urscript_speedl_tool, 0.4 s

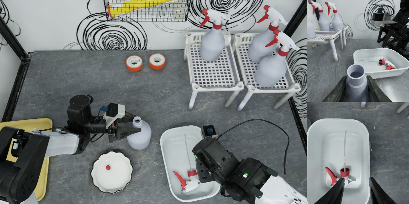R 170 723 209, -6 88 46, 98 -3 18, 47. L -49 705 322, 99 10 6, 6 -2 -100, 36. Camera 845, 0 87 50, 100 0 0

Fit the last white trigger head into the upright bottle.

speedl(in_tool([-0.048, -0.057, 0.014, 0.04, -0.21, -0.10]), a=5) # right
rq_move(137) # right
speedl(in_tool([-0.001, 0.000, 0.001, 0.00, 0.00, 0.00]), a=5) # left
rq_move(171) # left
